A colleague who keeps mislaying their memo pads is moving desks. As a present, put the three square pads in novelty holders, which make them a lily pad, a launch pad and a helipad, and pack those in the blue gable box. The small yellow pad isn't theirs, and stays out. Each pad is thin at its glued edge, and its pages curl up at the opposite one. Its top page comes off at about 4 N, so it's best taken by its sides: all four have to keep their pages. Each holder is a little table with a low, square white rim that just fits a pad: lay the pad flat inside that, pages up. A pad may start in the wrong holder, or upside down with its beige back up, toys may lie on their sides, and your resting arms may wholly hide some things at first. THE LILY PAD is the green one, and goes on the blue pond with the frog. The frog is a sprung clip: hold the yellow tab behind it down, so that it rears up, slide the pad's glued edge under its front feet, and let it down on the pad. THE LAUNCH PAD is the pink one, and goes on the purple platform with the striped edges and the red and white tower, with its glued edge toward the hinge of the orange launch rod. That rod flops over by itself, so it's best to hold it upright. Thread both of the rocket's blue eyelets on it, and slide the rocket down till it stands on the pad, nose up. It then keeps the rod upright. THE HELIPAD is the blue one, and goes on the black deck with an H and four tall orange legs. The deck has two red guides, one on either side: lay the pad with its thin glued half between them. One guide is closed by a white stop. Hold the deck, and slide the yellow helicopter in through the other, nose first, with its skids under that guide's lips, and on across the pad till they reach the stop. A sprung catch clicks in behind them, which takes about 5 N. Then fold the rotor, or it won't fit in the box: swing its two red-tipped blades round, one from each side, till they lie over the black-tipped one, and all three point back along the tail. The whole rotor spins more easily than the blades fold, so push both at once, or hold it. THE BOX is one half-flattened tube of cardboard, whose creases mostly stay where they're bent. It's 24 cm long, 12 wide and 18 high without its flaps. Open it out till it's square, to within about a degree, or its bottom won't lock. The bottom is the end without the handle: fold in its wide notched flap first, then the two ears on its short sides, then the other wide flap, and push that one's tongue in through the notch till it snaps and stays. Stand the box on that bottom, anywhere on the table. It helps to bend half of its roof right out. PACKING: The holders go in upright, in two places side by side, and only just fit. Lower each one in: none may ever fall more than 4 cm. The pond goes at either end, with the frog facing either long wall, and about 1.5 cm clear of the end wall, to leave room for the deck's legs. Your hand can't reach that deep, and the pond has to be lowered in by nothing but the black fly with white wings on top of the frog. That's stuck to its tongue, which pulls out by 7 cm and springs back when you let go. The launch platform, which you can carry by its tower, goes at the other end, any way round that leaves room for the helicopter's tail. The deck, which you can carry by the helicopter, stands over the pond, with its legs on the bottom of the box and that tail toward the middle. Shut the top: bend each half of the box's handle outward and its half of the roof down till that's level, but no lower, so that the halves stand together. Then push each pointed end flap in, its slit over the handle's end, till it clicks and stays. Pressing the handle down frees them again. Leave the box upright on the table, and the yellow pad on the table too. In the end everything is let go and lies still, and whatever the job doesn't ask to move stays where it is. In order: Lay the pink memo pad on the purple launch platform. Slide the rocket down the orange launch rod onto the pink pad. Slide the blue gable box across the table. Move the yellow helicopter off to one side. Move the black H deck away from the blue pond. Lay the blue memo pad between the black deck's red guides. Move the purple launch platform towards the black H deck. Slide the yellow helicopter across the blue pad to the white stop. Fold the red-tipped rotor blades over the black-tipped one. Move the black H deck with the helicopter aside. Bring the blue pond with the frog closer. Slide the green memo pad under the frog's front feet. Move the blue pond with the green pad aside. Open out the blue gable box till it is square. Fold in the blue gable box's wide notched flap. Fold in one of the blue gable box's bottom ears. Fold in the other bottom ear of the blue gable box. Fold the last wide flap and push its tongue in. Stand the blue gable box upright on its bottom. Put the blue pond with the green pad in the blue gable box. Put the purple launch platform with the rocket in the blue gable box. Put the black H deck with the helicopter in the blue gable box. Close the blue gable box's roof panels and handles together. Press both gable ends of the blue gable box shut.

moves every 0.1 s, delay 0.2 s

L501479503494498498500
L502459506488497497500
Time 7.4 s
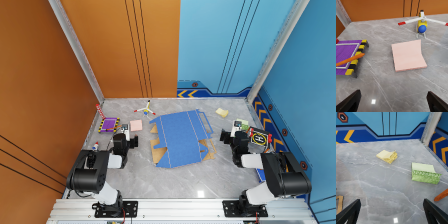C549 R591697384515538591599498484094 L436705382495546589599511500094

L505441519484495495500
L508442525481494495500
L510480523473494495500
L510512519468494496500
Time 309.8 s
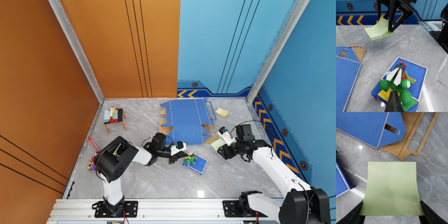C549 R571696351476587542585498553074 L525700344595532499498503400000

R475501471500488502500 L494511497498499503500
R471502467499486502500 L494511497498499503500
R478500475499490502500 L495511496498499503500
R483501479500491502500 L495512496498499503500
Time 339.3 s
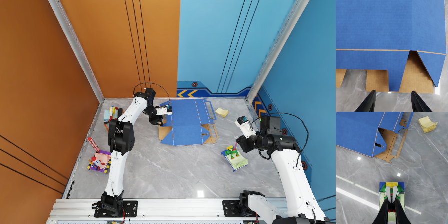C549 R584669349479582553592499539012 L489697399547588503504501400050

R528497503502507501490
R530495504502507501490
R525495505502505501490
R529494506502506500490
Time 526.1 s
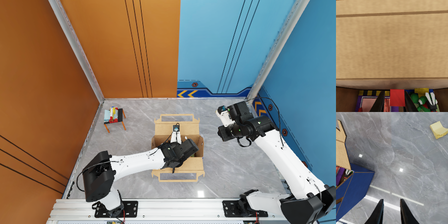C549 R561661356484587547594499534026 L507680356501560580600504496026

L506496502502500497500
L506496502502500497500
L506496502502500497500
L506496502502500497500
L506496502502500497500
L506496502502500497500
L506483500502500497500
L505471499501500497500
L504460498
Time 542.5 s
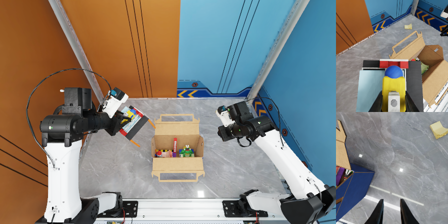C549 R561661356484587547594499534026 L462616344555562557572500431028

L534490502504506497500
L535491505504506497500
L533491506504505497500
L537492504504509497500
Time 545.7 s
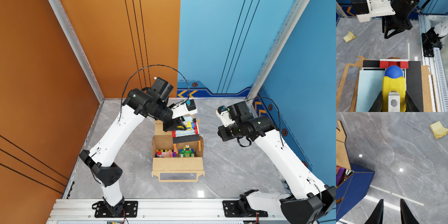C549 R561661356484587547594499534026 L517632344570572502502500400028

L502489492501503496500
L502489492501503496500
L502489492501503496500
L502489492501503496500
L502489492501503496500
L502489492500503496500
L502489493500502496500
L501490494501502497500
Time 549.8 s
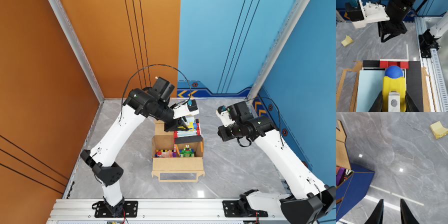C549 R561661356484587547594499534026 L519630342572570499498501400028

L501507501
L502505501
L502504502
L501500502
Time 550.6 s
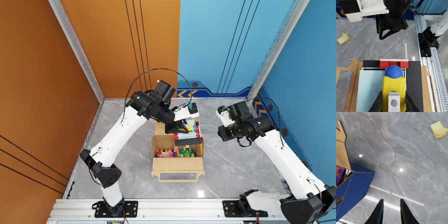C549 R561661356484587547594499534026 L519635342571571498498499400028

L499496500
L500496500
L500496500
L499496500
L499496500
L499496500
L500496500
L499496500
L500496500
L500496500
L499496500
L499496500
L500496500
L500496501
L499496500
L499496500
L499496500
L500496500
L500496500
L499497500
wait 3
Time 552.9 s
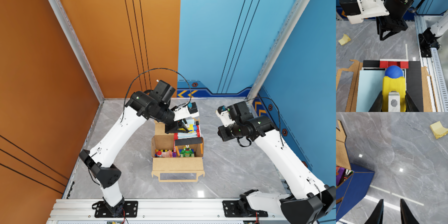C549 R561661356484587547594499534026 L519634342571570498498500400028

hold
L500503501
L500507501
L500510502
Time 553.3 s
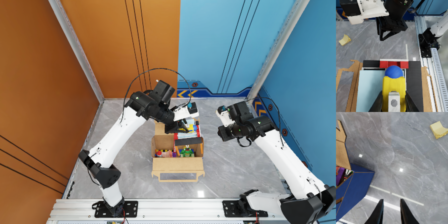C549 R561661356484587547594499534026 L519634342572570499498500400028

L501510503
L502508503
L502508503
L501508503
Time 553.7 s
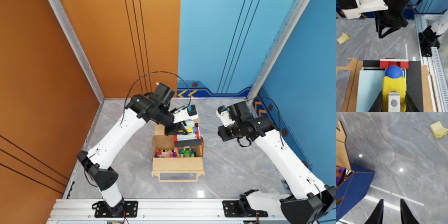C549 R561661356484587547594499534026 L519637342571570498498499400028

L500508502
L501505502
L500505502
L500505503
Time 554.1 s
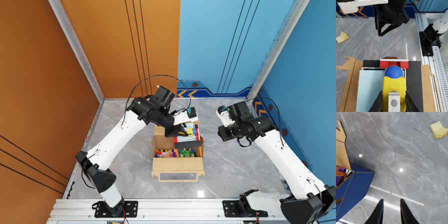C549 R561661356484587547594499534026 L519640342571570498498499400028

L500506502
L500506502
L500507502
L500505502
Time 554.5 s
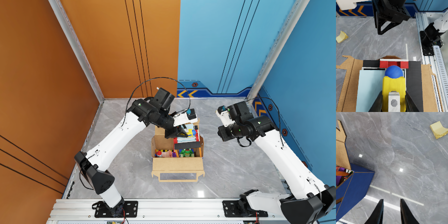C549 R561661356484587547594499534026 L519642342572570498498500400028

L500503502
L500501502
L499500502
hold
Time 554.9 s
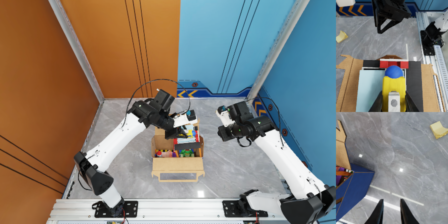C549 R561661356484587547594499534026 L519644342572570499498500400028

hold
L502505501500500502500
L505510501500500504500
L507515502500500506500
L509520502500499508500
L510524505499499510500
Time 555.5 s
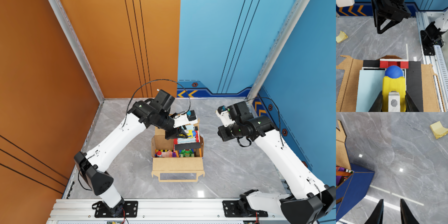C549 R561661356484587547594499534026 L520644342572570499498500400028

L511526506499498511500
L511527507499498511500
L509525505499498511500
L508522505499498511500
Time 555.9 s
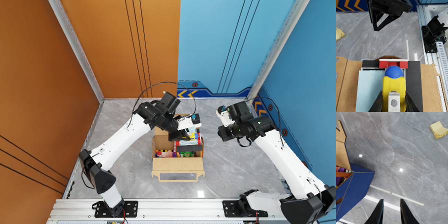C549 R561661356484587547594499534026 L523648341567574499497501400028

L509521505499498511500
L507523505499498510500
L505525504499498508500
L503525504499499506500
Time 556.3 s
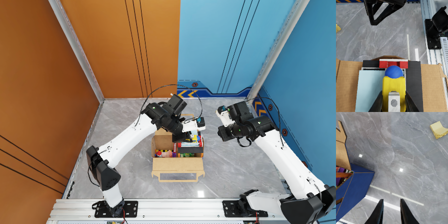C549 R561661356484587547594499534026 L525653342561579499497501400028

L503527504499499505500
L502528504499499504500
L502526504500499504500
L502524504500499503500
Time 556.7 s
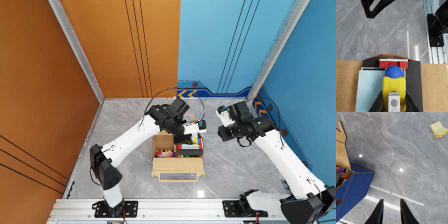C549 R561661356484587547594499534026 L526658342558581498497500400028

L502521504
L501515503
L501512503
L501510502
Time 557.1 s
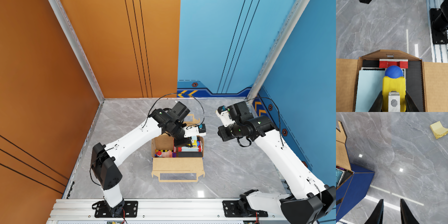C549 R561661356484587547594499534026 L526665342557582497497498400028

L500512502
L499511501
L499509502
L500508502
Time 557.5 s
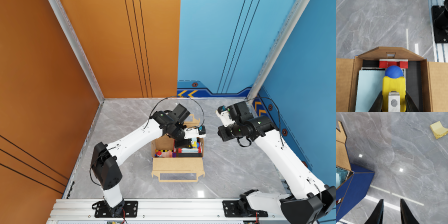C549 R561661356484587547594499534026 L526669342556582497497498400028

L500507502
L499504501
L499502501
hold
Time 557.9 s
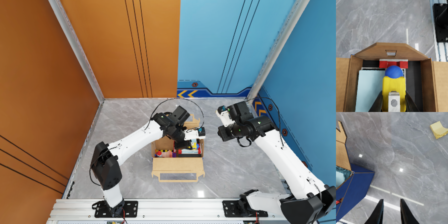C549 R561661356484587547594499534026 L527672342557582497497498400028

hold
hold
hold
hold
hold
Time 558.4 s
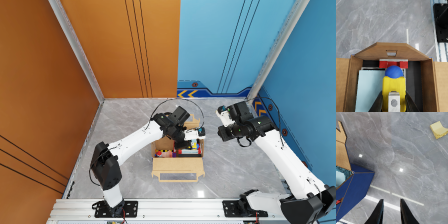C549 R561661356484587547594499534026 L527672342557582497497499400028

hold
hold
hold
hold
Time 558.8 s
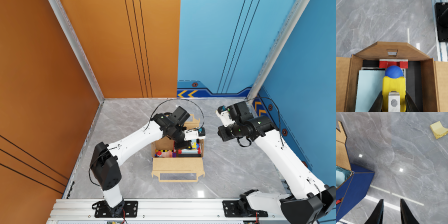C549 R561661356484587547594499534026 L526672343556583498498500400028

hold
L500504499
L500509499
L500512500
L501512501
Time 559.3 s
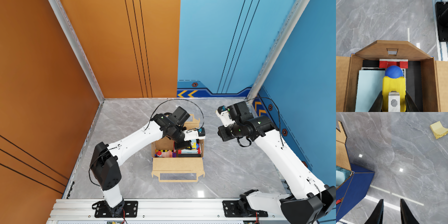C549 R561661356484587547594499534026 L526673342556583498498499400028

L502510502
L503509502
L503509502
L502508502
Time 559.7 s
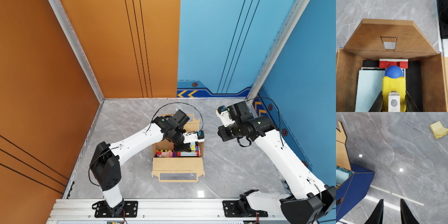C549 R561661356484587547594499534026 L526677342555584497498498400028

L502506502
L502505502
L502505502
L502505502
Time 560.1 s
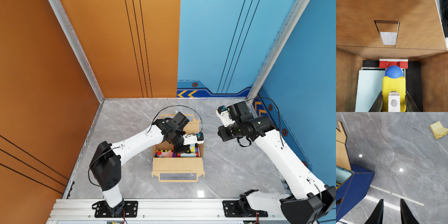C549 R561661356484587547594499534026 L526681342555584498498498400028

L502504502
L502502502
L501502501
hold
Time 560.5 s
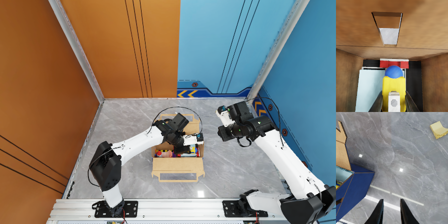C549 R561661356484587547594499534026 L526682342556583498498500400028

L500502500
hold
L500502500
L500502500
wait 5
R500494495505495496507 L500502500500500500514
R501488491510490493507 L500502500500500500514
R501486481514486490510 L500501500500500500511
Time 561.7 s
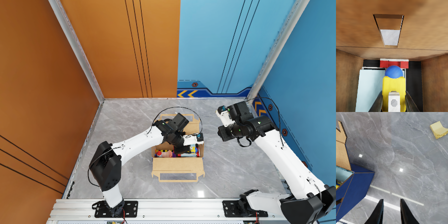C549 R561661355484587547594499534027 L526682342556583499498500400029

R501486473516483488507
R500491466516483487511
R499496463516484486508
R500500476512490489500
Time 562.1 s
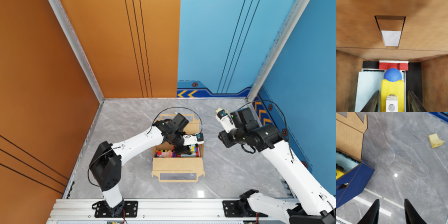C549 R561657348482582555588488546040 L526682343557582499498500400041

R499502477511492490507
R498505475512493489507
R497507475510493490500
R496505472511495491508 L498492499
